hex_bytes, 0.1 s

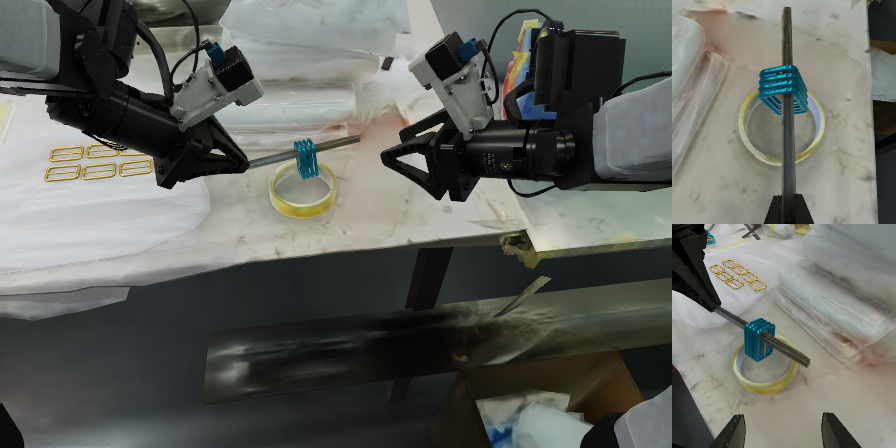R 83 369 435, -79 40 47, 53 4 85, 45. L -102 400 438, 71 66 25, 32 2 -95, 7. Camera 484, 2 75 66, 100 -3 0

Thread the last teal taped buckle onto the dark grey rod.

7FD7FF7F78008008007FF7FA80A7FF82F7EA7CEFFF
